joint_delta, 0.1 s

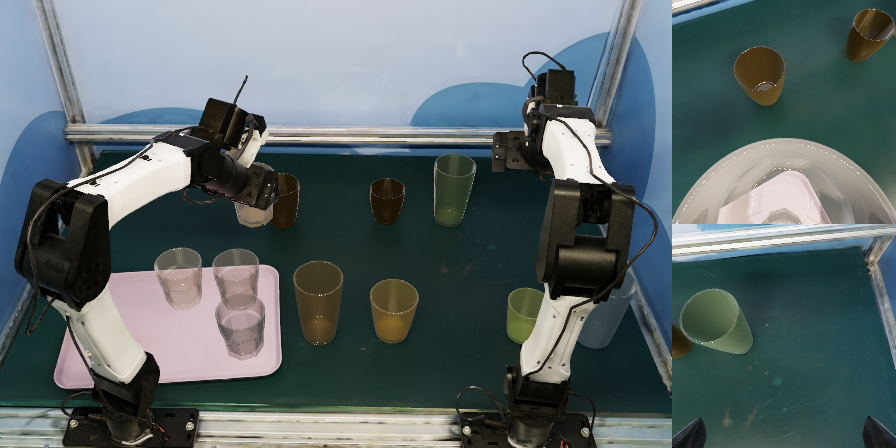R joints -6 84 78 -42 -3 -2, 404 -343 241, 67 -2 -75, -6 -100 -2, 97. L joints -25 81 68 -34 -1 -2, 359 140 208, 62 -27 -73, -40 -92 0, 80. Camera -622 -20 963, 76 1 -65, 2 -100 0

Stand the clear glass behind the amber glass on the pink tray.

R576633624512527515501 L567350413421486484493
